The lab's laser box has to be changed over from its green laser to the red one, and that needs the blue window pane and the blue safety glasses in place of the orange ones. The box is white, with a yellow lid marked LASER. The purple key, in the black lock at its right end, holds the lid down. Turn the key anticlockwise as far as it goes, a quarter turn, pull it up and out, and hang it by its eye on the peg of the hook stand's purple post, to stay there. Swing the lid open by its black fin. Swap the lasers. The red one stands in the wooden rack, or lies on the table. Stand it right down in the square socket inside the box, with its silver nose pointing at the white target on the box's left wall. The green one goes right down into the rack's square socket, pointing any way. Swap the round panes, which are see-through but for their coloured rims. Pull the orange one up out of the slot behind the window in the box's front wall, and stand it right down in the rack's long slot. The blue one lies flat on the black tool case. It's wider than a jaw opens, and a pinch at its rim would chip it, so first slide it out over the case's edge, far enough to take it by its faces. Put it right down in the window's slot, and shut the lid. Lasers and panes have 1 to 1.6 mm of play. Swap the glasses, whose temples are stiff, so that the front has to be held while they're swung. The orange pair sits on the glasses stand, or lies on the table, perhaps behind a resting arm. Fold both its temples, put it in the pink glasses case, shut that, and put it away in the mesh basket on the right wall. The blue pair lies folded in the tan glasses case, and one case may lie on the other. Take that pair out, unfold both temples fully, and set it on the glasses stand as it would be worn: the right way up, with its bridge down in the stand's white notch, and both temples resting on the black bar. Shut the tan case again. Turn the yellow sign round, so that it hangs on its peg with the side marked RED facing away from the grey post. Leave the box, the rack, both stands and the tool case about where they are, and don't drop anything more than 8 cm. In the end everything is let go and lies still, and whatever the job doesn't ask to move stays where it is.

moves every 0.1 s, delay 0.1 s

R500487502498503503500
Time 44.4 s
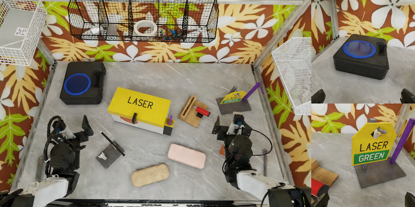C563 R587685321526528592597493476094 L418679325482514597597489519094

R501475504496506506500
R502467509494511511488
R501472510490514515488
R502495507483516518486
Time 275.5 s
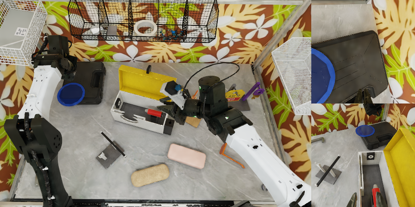C563 R511646326419545536542503591026 L409675382474580554525452584006

L537516488494512516500
L525505489499513520505
L509496490503513523506
L501492493505514524505
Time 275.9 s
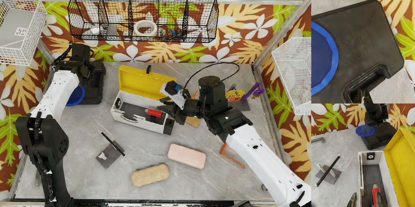C563 R511646326419545536542503591026 L422682376470580552546464581006

L496493495506515524500
L496496495506516525500
L498497495506517525506
L500495496506517525506
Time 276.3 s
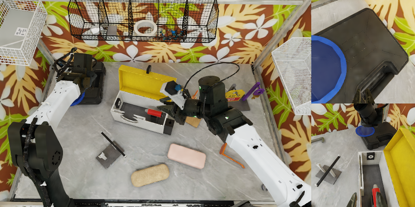C563 R511646326419545536542503591026 L420682372464572559563471573008

L499493497507517525506
L499492496507517524500
L499492495507517524500
L500492495507517524500
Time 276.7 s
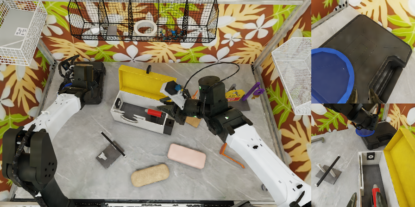C563 R511646326419545536542503591026 L418682369462562568580485558015

L500491495507518524506
L500492495507518524506
L499491495507518524505
L499491495507518524500
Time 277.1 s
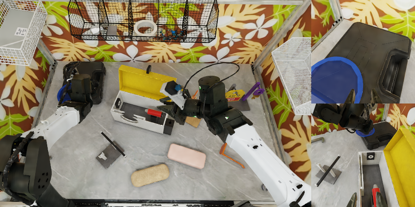C563 R511646326419545536542503591026 L417682365463552577591502542021

L499491494507519523500
L497491493507519522500
L495491493507519522506
L496491493507519522506
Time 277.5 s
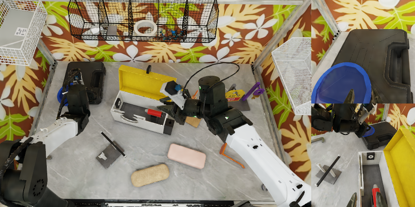C563 R511646326419545536542503591026 L415682362468542585594521525024

L498491492507520522506
L499491491507520522500
L500491490507520522500
L500491490507521522500
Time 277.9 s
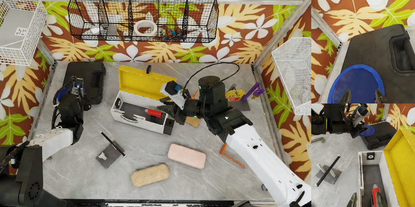C563 R511646326419545536542503591026 L412681359476534591591540510030

L501491489507521522500
L501492489507521522500
L503492488507522523505
L503493487507522523505
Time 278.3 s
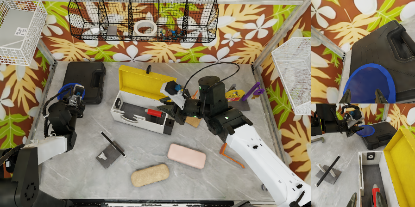C563 R511646326419545536542503591026 L409680356486527595581558495032

L504494486507522523500
L504495486506522522500
L505495485506523522500
L505496484505523522500
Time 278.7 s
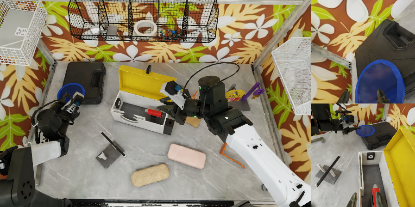C563 R511646326419545536542503591026 L406678353499522598565574484035

L506498483505523522500
L507500482504523522500
L507502481504523522500
L507504480503523522500
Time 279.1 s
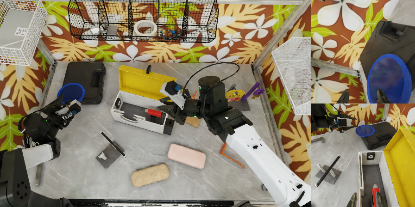C563 R511646326419545536542503591026 L403676350512519598544587478035

L507507480502523522500
L508510479501523521500
L508510480500523521500
L507509481500523521500
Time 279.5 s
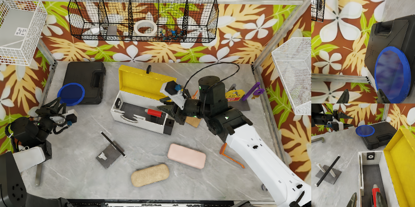C563 R511646326419545536542503591026 L402675345525519595519595476035

L506515484501521518500
L507524486500519515500
L509537490498515509500
L509544495497510503500
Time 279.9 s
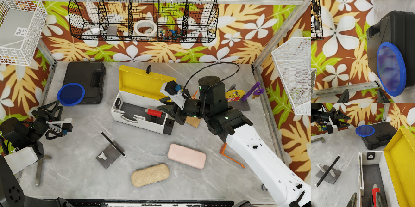C563 R511646326419545536542503591026 L401675342536522591495597478035

L508539496497507500500
L506530498499504499500
L506523499500503499500
L506524499499503498500
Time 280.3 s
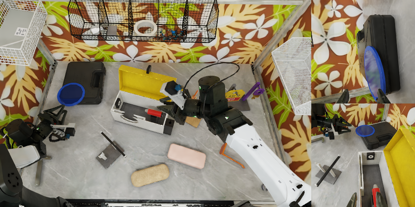C563 R511646326419545536542503591026 L402684343539525588490597477035

L507523498498503497500
L507521499498503497500
L507519500498503497500
L507519500498502497500
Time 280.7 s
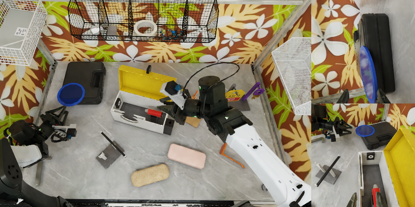C563 R511646326419545536542503591026 L401688343540525588490597477035

L506518501498502497500
L506518501499502497500
L506516501498502497500
L507514499498502497500
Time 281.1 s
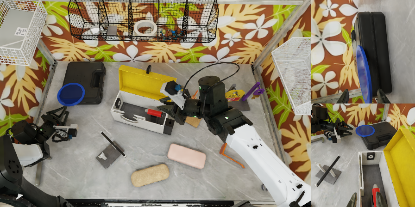C563 R511646326419545536542503591026 L401691344539525589490597478035

L508512498498502496500
L508512498497502496500
L508513498497502496500
L508513497496502496500
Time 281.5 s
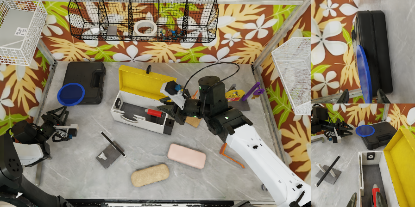C563 R511646326419545536542503591026 L401690344539524589489597479035

L508513497496502496500
L508513497496502496500
L508513497496502496500
L508514497496502496500
L508513497496502496500
L506509497497502496500
L505506498498501497500
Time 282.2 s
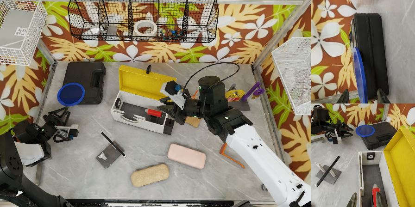C563 R511646326419545536542503591026 L402692344540525588490597477035

L505506498498501497500
L504506498498501497500
L504506498498501497500
L504505498498501497500
L504505498498501497500
L504505497498501497500
L504505498498501497500
L504505498498501497500
L504505498498501497500
L504505498498501497500
L504505498498501497500
L504505498498501497500
L503504498
L502502498
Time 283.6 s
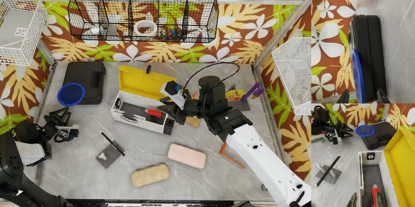C563 R511646326419545536542503591026 L402693344541525588492597476035

L502502498
L501501498
L501501498
L501501498
L501501498
L501502498
L501502499
L501502499
L500501499
L501501499
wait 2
L500501507
L500501514501500500500
L499500520
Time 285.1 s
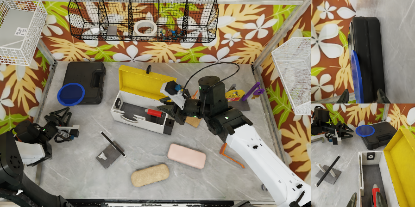C563 R511646326419545536542503591026 L403694345542525587493597476035

L497499521502499500500
L496497519502498500500
L495498513502497501500
L495498511502497501500
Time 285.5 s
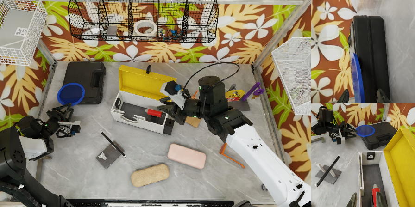C563 R511646326419545536542503591026 L404695350544524586493597477035

L495498511502497501500
L494497513502497501500
L495497514502497501500
L495497514502497501500
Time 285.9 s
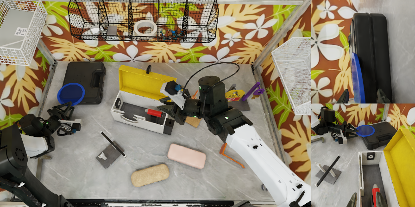C563 R511646326419545536542503591026 L404694353544523587494597477035

L495498511501497501500
L495498508501497502500
L495498505501497502500
L495498504
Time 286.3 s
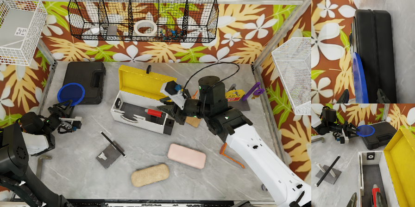C563 R511646326419545536542503591026 L404694354543523587494597478035

L495498504
L496498504
L496498504
L496498504
L496498504
L496498504
L496498504
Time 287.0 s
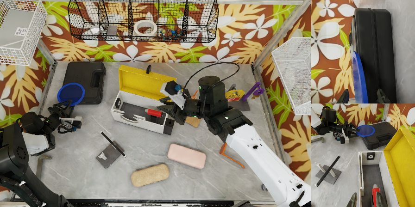C563 R511646326419545536542503591026 L404694354543523587494597478035

L497498503
L498499501
hold
L499497501500500500493
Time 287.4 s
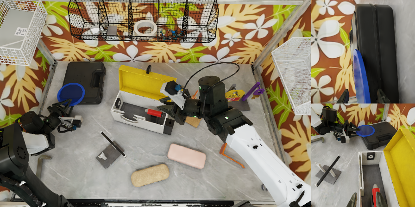C563 R511646326419545536542503591026 L403694355541523588493597478035

L499493501500500500493
L499491501500500500487
L500488501500500500491
L499484502501500501486
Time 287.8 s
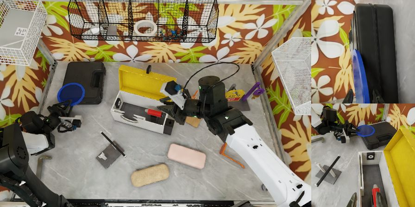C563 R511646326419545536542503591026 L403695355542524588494597476020

L499479503502500501491
L499480503503500501485
L499482502503500501489
L499489501501500501494
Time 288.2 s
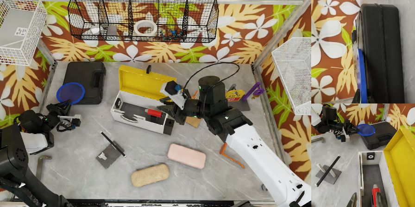C563 R511646326419545536542503591026 L403691356542522588493598479006

L501500497
L501499498
L501499498
L501499498
L501499498
L501499498
L501499498
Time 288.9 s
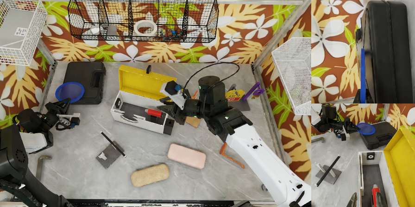C563 R511646326419545536542503591026 L402689356541522588493598479005

L501500498
L501500498
hold
hold
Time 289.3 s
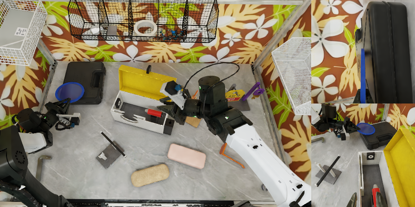C563 R511646326419545536542503591026 L402689356541522588493597478005

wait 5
R502497497497500501500 L500489499
R505494495494500502500 L500478499
R507490493490501503500 L500468500
R509484491488501505500 L499459502
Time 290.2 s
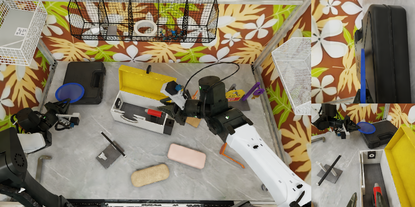C563 R511647326419546535542506590026 L403688355542525587494597475005

R510479488486501506500 L500453503505500502497
R511478485484501507500 L500451504506501502497
R509477485484501507500 L510451500509502501497
R508478485486500507500 L520452496511504500497
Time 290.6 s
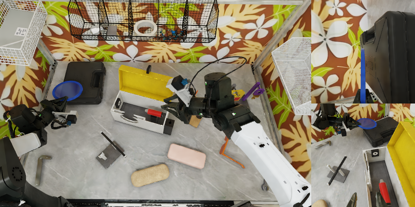C563 R514644324417547531544520588026 L404679354542527587495596473005

R506478486487500507500 L528452491512505499497
R505482488490500506500 L521463493511504499497
R504482489491500505500 L521462492512504499497
R504481489491500505500 L523460491514504500497
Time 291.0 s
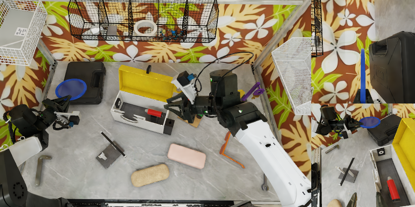C563 R516641321415547526544534583026 L412671350546523586498597476005

R505479490490500506500 L530455487516505499497
R504482491492500505500 L523456493516504500497
R503484492491500505505 L521455493516503500497
R503485492490500505505 L522455492516503500497
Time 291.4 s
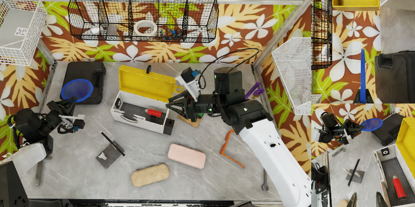C563 R517638320414545523543541581027 L421666345551518584499598480005

R503483493489501505500 L528453487516504499497
R502487494491500504500 L521457491515503500497
R501488495490500504500 L520457491516502499497
R501490496489500505500 L522458490516502498497
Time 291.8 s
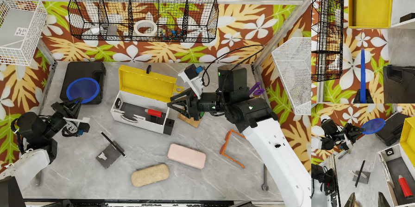C563 R517634318412543521542548577030 L430659341555511583500599486005

R502489498487501505500 L528456486516503498497
R502492498489500504500 L521458490515502498497
R500491499489500504500 L519455491516501498497
R500491499488500504500 L521456489516501497497
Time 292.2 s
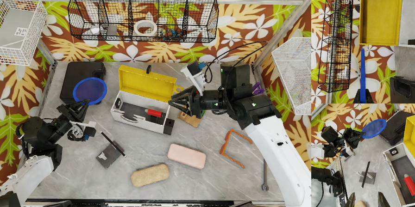C563 R518632318411542518541556572030 L439653336560506580503600491005

R500489499487500505500 L527455486516502497497
R500491499490500504500 L519459489515501498497
R500491499489500504500 L518456490516500497497
R499491500488500504500 L519457489515500496497
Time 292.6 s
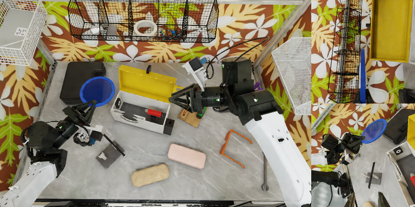C563 R518629318410540515540564566030 L449646331564500577504600497005

R499489502487500505500 L527455485516501495497
R499492500490500504500 L519458488515501496497
R499492500489500504500 L517458489514499495497
R498490501488500504500 L518457488514499495497
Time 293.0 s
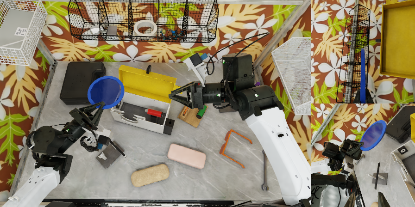C563 R517627318409538513538571560030 L458640326568494573506600503005

R498488504488500505500 L524454485515500494497
R499491502490500504500 L517459488514500495497
R498491503488501504500 L515458490514499494497
R497489505487501505500 L518455490514498494497
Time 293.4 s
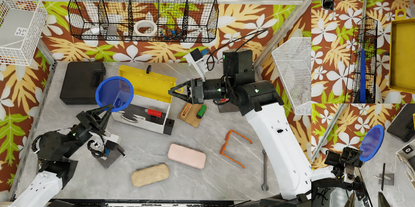C563 R516624319407536510536578552030 L467634321571488570509599507005

R496488506487500505500 L518453489515499493497
R495487508485500506500 L519449487516499493497
R494485510483501506500 L515445490517498493497
R493483512482501507500 L511446492517497493497
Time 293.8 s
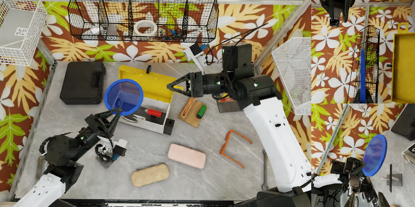C563 R514621321406533507533584543030 L476632317573486567511599509005

R491482514481501507500 L507448493516497493497
R487485513483501507500 L499455497514496493497
R482487511486501506500 L495459499513496493497
R486491506491500504500 L494460500513496493497
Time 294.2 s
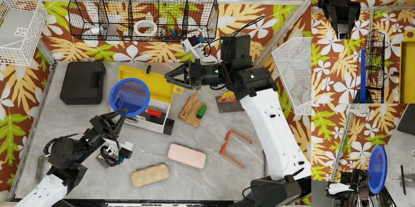C563 R512617325404528505529592527030 L480628315574483565512599512005

R483492503494499503500 L494460499513497493497
R483493503497499503500 L495460499513497494497
R483495503498499503500 L495460498513498494497
R487497503 L495460498513498494497
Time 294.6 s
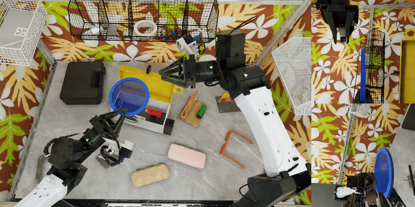C563 R508615326403526503526594520030 L480628315573483566512599512005

R489499503 L495460498513498494497
R489501503 L495460498513498494497
R488503503 L495460498513498494497
R487505503 L495460498513498493497
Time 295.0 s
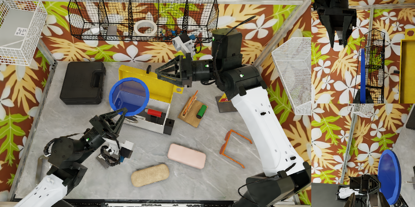C563 R504614326403524502524595520030 L480628315573483566512599512005

R487507504 L495460498513498493497
R489507505 L495463498512498494497
R492508505 L495468498511498494497
R495508505 L495469498511498495497
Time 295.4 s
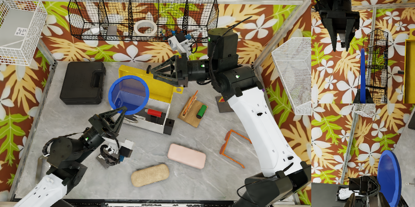C563 R502614325403523502523595521030 L480626315573481566513598514005

R496507505 L495470498511498495497
R496507504 L495470498511498495497
R496507504 L495470498510498495497
R496507504 L495470498510498494497
R496507504 L495470498510498494497
R496507504 L495470498510498494497
R496507504 L496470497510498494497
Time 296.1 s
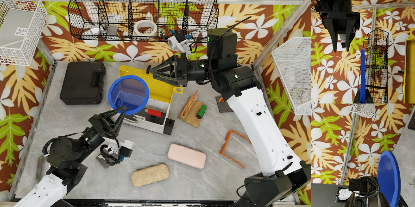C563 R502614326403524502523595521030 L480626315573481566512598514005

R496506503 L496470497510499495497
R497505502 L496472497510499495497
R499502500 L497475497509499495497
L497477497508499496497
